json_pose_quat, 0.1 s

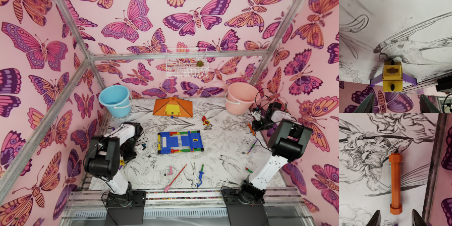R 388 -511 63, 28 -7 -96, 11 -99 10, 34. L 197 340 66, -28 43 -86, -85 -53 1, 51. Camera -118 65 872, 63 0 -78, -2 -100 -2
{"right": {"position": [0.388, -0.511, 0.063], "rotation": [0.043, 0.987, 0.060, 0.139], "gripper": 0.034}, "left": {"position": [0.197, 0.340, 0.066], "rotation": [0.123, -0.842, 0.468, 0.236], "gripper": 0.051}}

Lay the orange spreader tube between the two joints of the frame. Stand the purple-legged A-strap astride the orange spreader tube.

{"right": {"position": [0.397, -0.511, 0.041], "rotation": [0.043, 0.987, 0.061, 0.140]}, "left": {"position": [0.198, 0.347, 0.048], "rotation": [0.124, -0.844, 0.472, 0.223], "gripper": 0.050}}
